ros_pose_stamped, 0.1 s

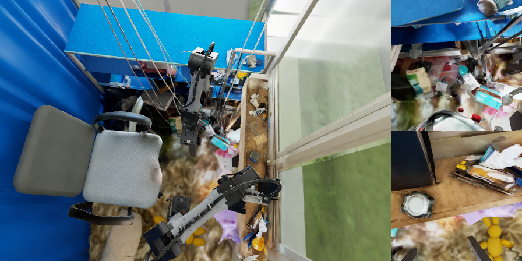R 264 -100 429, 47 -15 -87, -19 -98 7, 93. L 52 491 158, 3 46 -89, 100 -7 0, 58. Camera 63 -113 1335, -3 29 -96, 99 11 0
right_pose: {position: {x: 0.2635, y: -0.0998, z: 0.4286}, orientation: {x: 0.963, y: -0.084, z: 0.251, w: 0.057}}
right_gripper: {position: 0.0932}
left_pose: {position: {x: 0.0515, y: 0.4908, z: 0.1583}, orientation: {x: -0.709, y: -0.664, z: -0.174, w: 0.162}}
left_gripper: {position: 0.0576}

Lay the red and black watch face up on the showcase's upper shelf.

right_pose: {position: {x: 0.2778, y: -0.0477, z: 0.3877}, orientation: {x: 0.928, y: -0.193, z: 0.310, w: 0.072}}
left_pose: {position: {x: 0.0513, y: 0.5495, z: 0.1277}, orientation: {x: -0.664, y: -0.661, z: -0.248, w: 0.245}}
left_gripper: {position: 0.0168}
